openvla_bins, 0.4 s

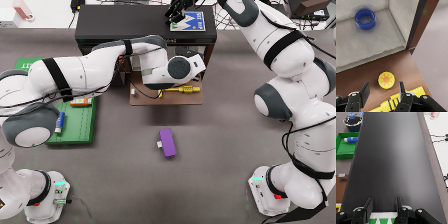R 0 -403 861, -62 33 71, -3 -92 39, 44. L 81 -173 957, 14 -11 98, 95 31 -10, 53. Camera 1049, 3 -39 -92

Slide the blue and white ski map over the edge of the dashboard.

127 127 127 128 128 127 127 128 128 129 128 128 128 154
